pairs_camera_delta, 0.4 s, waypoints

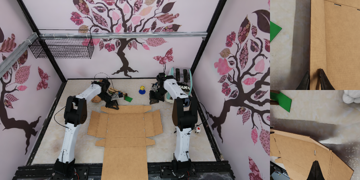R 113 89 946, -42 60 68, 91 26 34, 0. L -132 129 1004, 60 64 49, 3 59 -81, 18. Camera 879, 0 -65 -76

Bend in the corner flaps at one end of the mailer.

R: rotation rx=+0.1 ry=+0.0 rz=+0.1 | L: position x=+0 y=+19 z=-17 rotation rx=-12.5 ry=+2.2 rz=-2.7 grip=-2
